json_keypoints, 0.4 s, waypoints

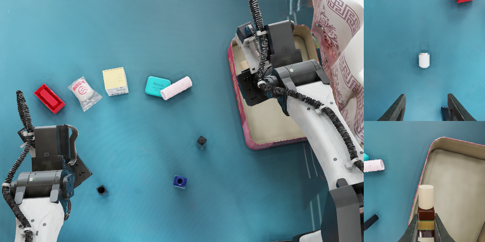R 360 -145 106, 31 16 -94, 37 -93 -3, 19. L 199 255 66, 24 14 -96, 55 -83 1, 55. Camera 60 19 1058, 23 -1 -97, -6 -100 0
{"right": {"points": [322.5, -163.9, 218.2, 352.8, -127.4, 106.3, 367.1, -163.2, 105.2]}, "left": {"points": [170.3, 237.3, 181.5, 219.3, 223.4, 66.5, 177.9, 285.9, 65.8]}}

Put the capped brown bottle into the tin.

{"right": {"points": [322.9, -175.8, 160.2, 342.2, -157.0, 42.6, 349.1, -181.6, 42.5]}, "left": {"points": [175.8, 242.3, 175.7, 230.7, 234.2, 62.8, 188.4, 296.6, 63.0]}}
